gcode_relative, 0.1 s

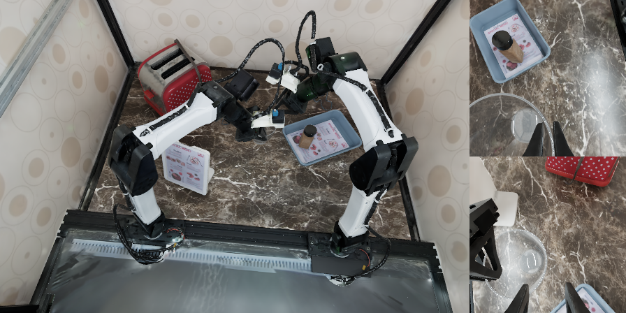R 356 -64 255, 6 63 -77, 96 -25 -13, 36. L 270 -25 208, 2 -63 -78, -99 7 -9, 8. Camera -169 32 897, 46 3 -89, 9 -100 1

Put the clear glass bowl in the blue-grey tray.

T1 G91 G1 X-0.3 Y0.0 Z-0.3 A0.0 B0.0 C0.0 S35.8
T2 G91 G1 X0.1 Y-0.3 Z-0.2 A0.0 B0.0 C0.0 S0.0
